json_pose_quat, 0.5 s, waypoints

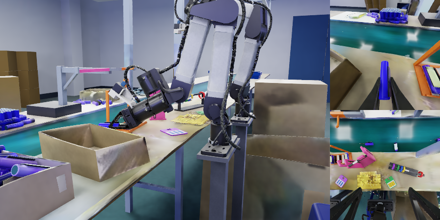R 272 -264 303, 45 1 -89, 1 -100 -1, 93. L 329 288 51, 86 20 -47, 22 -98 0, 21. Camera -165 1025 258, 39 -90 -18, -92 -39 0
{"right": {"position": [0.272, -0.264, 0.303], "rotation": [0.006, -0.972, -0.001, -0.233], "gripper": 0.093}, "left": {"position": [0.329, 0.288, 0.051], "rotation": [0.057, -0.851, -0.096, -0.514], "gripper": 0.021}}

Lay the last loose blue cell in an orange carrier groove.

{"left": {"position": [0.333, 0.133, 0.070], "rotation": [0.048, -0.838, -0.090, -0.536], "gripper": 0.011}}
